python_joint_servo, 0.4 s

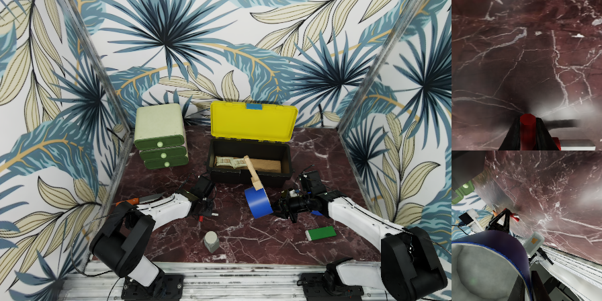R joints 16 76 38 -25 -51 69, 224 -104 123, 5 83 -56, -62 -41 -67, 5. L joints -32 90 44 -23 -8 -24, 277 151 28, 34 -8 -94, -13 -99 4, 14. Camera -102 68 904, 61 -2 -79, -1 -100 1
right.servo_j([0.285, 1.324, 0.669, -0.429, -0.898, 1.206])
right.gripper.move(0.005)
left.servo_j([-0.563, 1.576, 0.766, -0.405, -0.136, -0.423])
left.gripper.move(0.014)

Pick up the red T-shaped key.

right.gripper.move(0.000)
left.servo_j([-0.562, 1.594, 0.746, -0.378, -0.174, -0.424])
left.gripper.move(0.035)
